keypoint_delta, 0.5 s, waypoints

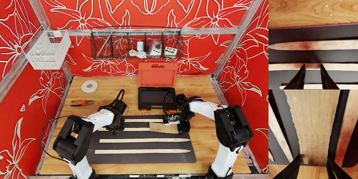R 270 857 415, -2 100 -7, 7 8 99, 57. L -113 855 417, 0 98 20, 100 1 -1, 37. Camera 875, -1 76 65, 100 1 0

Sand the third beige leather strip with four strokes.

R557497494513502518507498487 L498511496504500497495500497
